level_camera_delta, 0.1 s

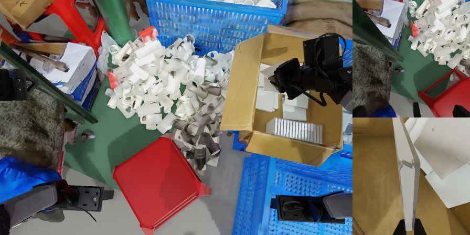R 296 638 331, -26 85 46, 46 52 -72, 10. L -410 483 249, 2 87 50, 100 -1 -3, 92. Camera 794, -2 95 31, 100 2 0

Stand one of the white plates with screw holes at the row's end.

R498500463481476488490 L500500500
